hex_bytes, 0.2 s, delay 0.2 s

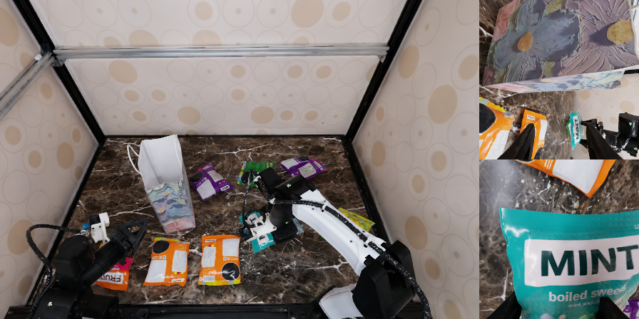R 106 745 346, -6 99 8, -39 -10 92, 70. L -271 690 325, 50 30 81, 36 -93 12, 50. Camera 884, 0 77 64, 100 0 0

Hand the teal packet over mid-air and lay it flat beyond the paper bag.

94785D7837F18327764C76D784D86F75A70E7D2666
